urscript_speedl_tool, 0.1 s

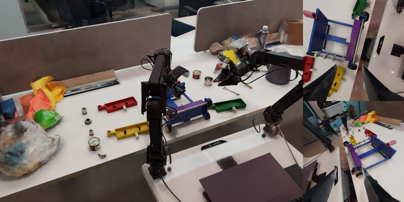R 319 712 1097, -87 43 -25, -13 29 95, 61. L 100 718 1009, 32 92 25, 64 -1 -77, 61. Camera 930, 0 60 80, 100 0 0

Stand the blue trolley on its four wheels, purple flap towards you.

speedl(in_tool([0.004, 0.028, -0.111, -0.59, -0.10, 0.37]), a=5) # right
rq_move(76) # right
speedl(in_tool([0.069, -0.020, 0.010, 0.12, -0.17, -0.70]), a=5) # left
rq_move(74) # left
